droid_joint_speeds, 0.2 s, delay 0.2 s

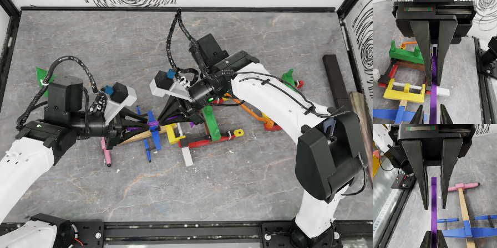R joints 33 112 88 -51 -62 -52, 262 47 182, -38 81 -45, 91 25 -32, 6. L joints -14 73 41 -15 58 23, 250 93 183, 14 -91 -38, -91 -27 31, 18. Camera -7 5 853, 36 -2 -93, -1 -100 2

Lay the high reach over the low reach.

[0.00, 0.00, 0.00, 0.00, 0.00, 0.00, 1.00, 0.14, -0.06, 0.07, -0.43, 0.13, 0.30, 0.81]
